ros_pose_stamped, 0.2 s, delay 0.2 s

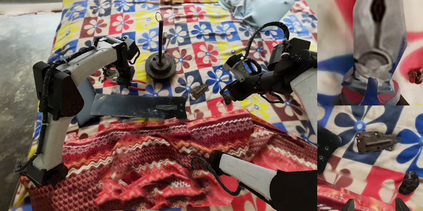R 288 -370 162, 36 22 -91, 50 -87 -1, 48. L 426 68 10, -1 0 -100, 98 -17 -1, 54. Camera 60 -72 577, 37 -3 -93, -4 -100 2
right_pose: {position: {x: 0.2882, y: -0.3703, z: 0.1621}, orientation: {x: -0.944, y: -0.251, z: -0.205, w: 0.060}}
right_gripper: {position: 0.0479}
left_pose: {position: {x: 0.4263, y: 0.0678, z: 0.0104}, orientation: {x: -0.766, y: -0.643, z: 0.002, w: 0.003}}
left_gripper: {position: 0.0541}

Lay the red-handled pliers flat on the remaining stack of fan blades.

right_pose: {position: {x: 0.2880, y: -0.3702, z: 0.1618}, orientation: {x: -0.944, y: -0.251, z: -0.204, w: 0.060}}
right_gripper: {position: 0.0484}
left_pose: {position: {x: 0.4247, y: 0.0684, z: 0.0646}, orientation: {x: -0.765, y: -0.643, z: -0.008, w: -0.028}}
left_gripper: {position: 0.0403}
